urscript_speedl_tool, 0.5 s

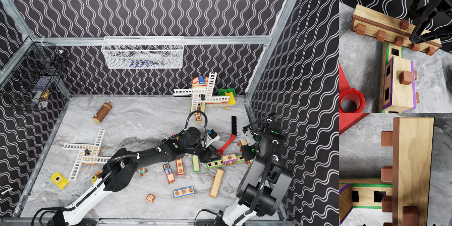R 365 830 399, 1 97 24, 98 -5 18, 56. L 214 836 405, 92 40 -3, 15 -42 -90, 46. Camera 914, -1 79 62, 100 1 0

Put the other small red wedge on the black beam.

speedl(in_tool([0.000, 0.000, 0.000, -0.01, -0.01, -0.01]), a=5) # right
rq_move(100) # right
speedl(in_tool([0.000, 0.000, 0.000, 0.00, 0.00, 0.00]), a=5) # left
rq_move(132) # left
